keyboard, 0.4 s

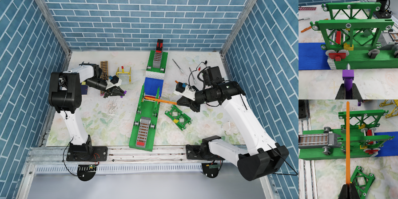R 157 658 356, -68 72 14, 22 2 98, 5. L -128 766 470, 89 42 -17, -18 0 -98, 9. Camera 890, 2 87 49, 100 -2 0

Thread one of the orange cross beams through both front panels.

R> d43 f6 w16 i1 x5 L> d1 x9
